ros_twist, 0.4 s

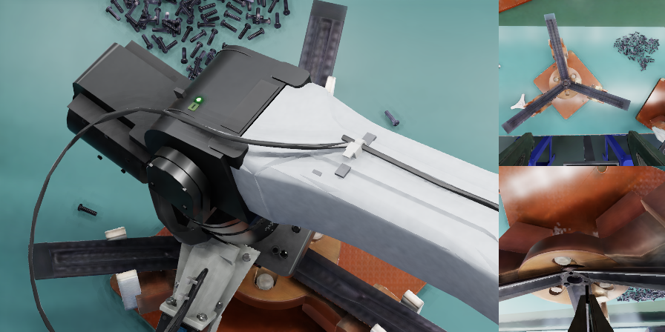R 234 11 105, 30 -12 -95, 33 94 -1, 5. L 272 351 316, 48 -2 -88, 0 -100 2, 92. Camera -95 -25 836, 45 6 -89, 16 -99 1

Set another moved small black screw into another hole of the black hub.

right_twist: {linear: {x: -0.005, y: 0.000, z: -0.001}, angular: {x: 0.00, y: 0.00, z: 0.00}}
right_gripper: {position: 0.000}
left_twist: {linear: {x: 0.000, y: 0.000, z: 0.000}, angular: {x: 0.00, y: 0.00, z: 0.00}}
left_gripper: {position: 0.092}
